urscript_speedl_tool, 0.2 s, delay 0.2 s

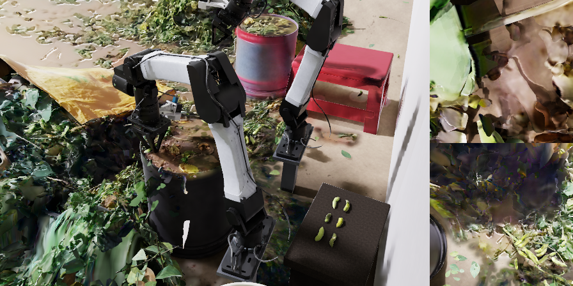R 18 544 1286, -44 88 18, 38 0 93, 94. L -170 717 945, 1 100 -2, 78 -2 -63, 25. Camera 1048, 0 60 80, 100 0 0

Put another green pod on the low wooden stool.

speedl(in_tool([0.000, 0.000, 0.000, 0.00, 0.00, 0.00]), a=5) # right
rq_move(0) # right
speedl(in_tool([0.000, 0.000, 0.000, -0.02, -0.02, -0.01]), a=5) # left
rq_move(227) # left
